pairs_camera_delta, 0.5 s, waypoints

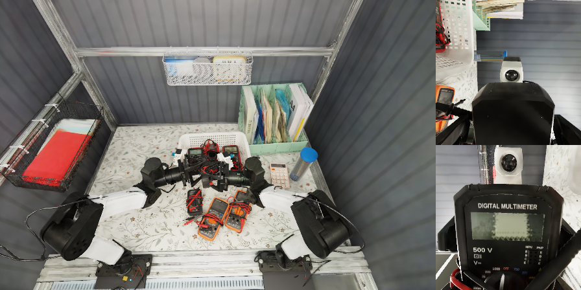R -48 119 740, -100 -5 6, 1 65 76, 66. L -61 90 766, 95 -23 21, 1 -65 -76, 85. Camera 873, 0 -63 -78

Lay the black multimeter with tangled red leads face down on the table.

R: position x=+0 y=+0 z=+0 rotation rx=-0.1 ry=+0.0 rz=-0.1 grip=-41 | L: position x=+0 y=-1 z=+0 rotation rx=-0.1 ry=-0.1 rz=-0.3 grip=-58
